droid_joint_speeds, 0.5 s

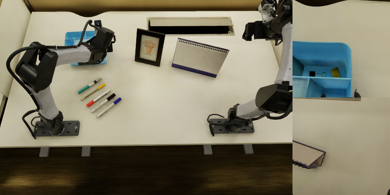R joints -12 78 99 -85 -5 -12, 277 -444 299, 46 -1 -89, 2 -100 2, 92. L joints -37 103 60 -2 -34 -28, 419 208 99, 81 10 -58, 12 -99 -1, 27. Camera -303 12 972, 42 -2 -91, -2 -100 1

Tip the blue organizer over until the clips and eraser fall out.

[0.00, 0.00, 0.00, 0.00, 0.00, 0.00, 0.00, 0.02, 0.04, 0.03, 0.03, 0.02, 0.00, 0.75]
